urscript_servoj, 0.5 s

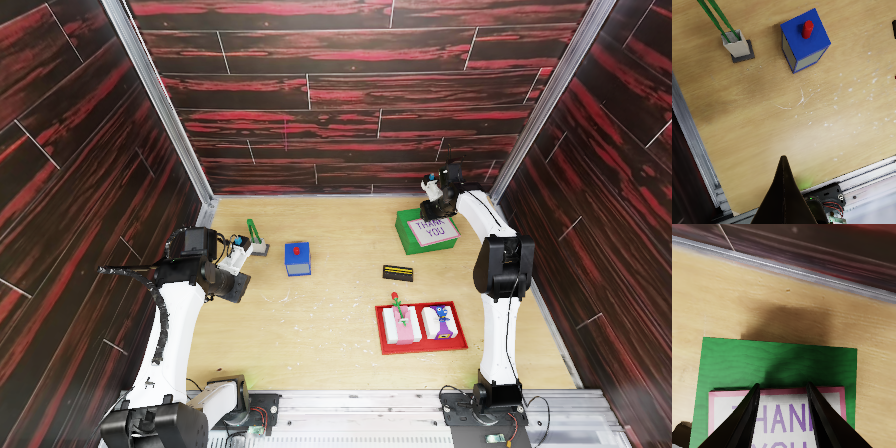R joints 3 132 120 -49 -5 -11, 563 -260 100, 46 12 -88, 26 -97 1, 50. L joints 6 65 65 -68 11 25, 245 301 191, 38 -15 -91, -36 -93 1, 0. Camera -123 50 883, 64 1 -77, 0 -100 -1
servoj([0.0452, 2.3119, 2.0960, -0.8599, -0.0958, -0.1894]) # right
rq_move(119) # right
servoj([0.1064, 1.1352, 1.1262, -1.1814, 0.1984, 0.4440]) # left
rq_move(255) # left

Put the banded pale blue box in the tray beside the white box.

servoj([0.0654, 2.4909, 2.4219, -1.1039, -0.0675, -0.1953]) # right
rq_move(120) # right
